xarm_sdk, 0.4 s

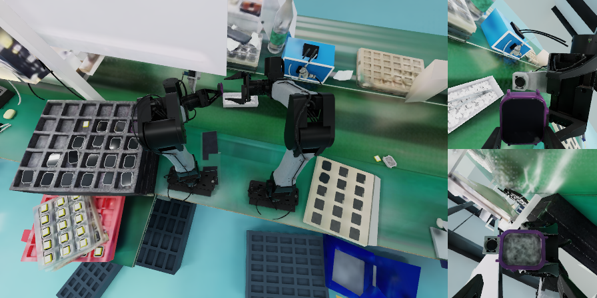R 349 81 180, -3 97 -24, -78 -17 -61, 72. L 340 124 155, 57 -81 -12, -46 -44 77, 41. Camera -120 14 765, 34 6 -94, 17 -98 0
right.set_servo_cartesian([349.3, 81.5, 180.3, -111.4, 49.4, -15.0])
right.set_gripper_position(646)
left.set_servo_cartesian([339.9, 123.7, 154.6, 98.7, -38.9, 29.7])
left.set_gripper_position(368)

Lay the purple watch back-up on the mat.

right.set_servo_cartesian([359.3, 97.6, 163.1, -113.6, 49.2, -18.1])
right.set_gripper_position(648)
left.set_servo_cartesian([340.0, 123.7, 154.7, 98.7, -38.8, 29.8])
left.set_gripper_position(323)
